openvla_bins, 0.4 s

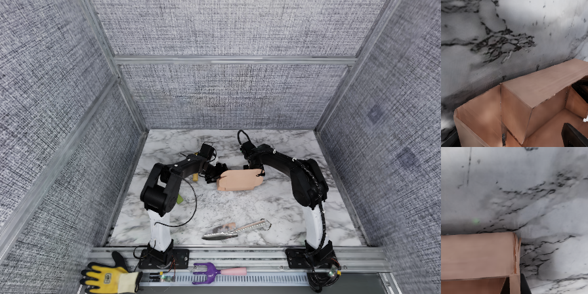R 167 165 977, 0 57 82, 100 -5 3, 5. L 14 158 960, 60 41 68, 79 -44 -43, 79. Camera 881, 0 -64 -77

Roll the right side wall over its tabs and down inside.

128 128 128 128 129 128 8 134 125 124 128 128 128 219
